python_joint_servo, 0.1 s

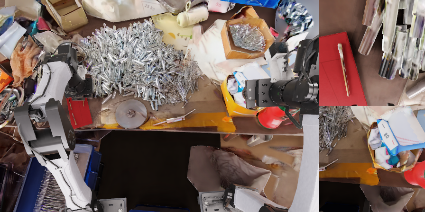R joints -14 77 99 -84 -5 -12, 278 -285 316, 48 -2 -88, -2 -100 2, 92. L joints 7 125 102 -64 3 1, 426 277 50, 3 -4 -100, 9 -99 5, 29. Camera 34 10 841, 39 -2 -92, -7 -100 0
right.servo_j([-0.244, 1.341, 1.734, -1.463, -0.084, -0.208])
right.gripper.move(0.092)
left.servo_j([0.118, 2.190, 1.775, -1.122, 0.061, 0.018])
left.gripper.move(0.029)

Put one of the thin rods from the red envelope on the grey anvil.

left.servo_j([0.173, 2.243, 1.864, -1.103, 0.012, 0.030])
